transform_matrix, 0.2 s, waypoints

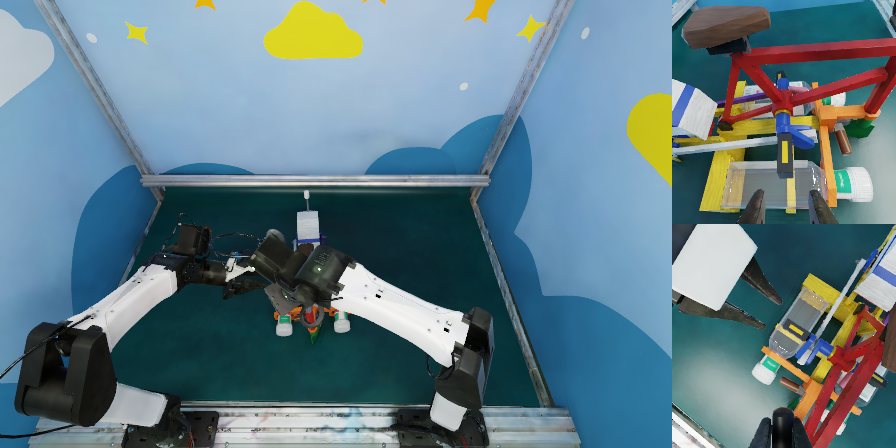R 231 39 235, 40 29 -87, 61 -80 1, 11. L 294 112 165, 13 -86 -49, -99 -8 -13, 27. Camera -99 -61 871, 63 -1 -78, -1 -100 0
right matrix: 0.686 0.605 0.403 0.231 0.530 -0.796 0.293 0.039 0.498 0.013 -0.867 0.235; gripper: 0.011
left matrix: -0.073 -0.989 0.128 0.294 -0.497 -0.075 -0.865 0.112 0.865 -0.126 -0.486 0.165; gripper: 0.027

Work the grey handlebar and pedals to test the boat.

right matrix: 0.576 0.740 0.348 0.223 0.634 -0.673 0.381 0.048 0.516 0.002 -0.857 0.237; gripper: 0.000
left matrix: -0.073 -0.989 0.127 0.294 -0.496 -0.075 -0.865 0.112 0.865 -0.126 -0.486 0.165
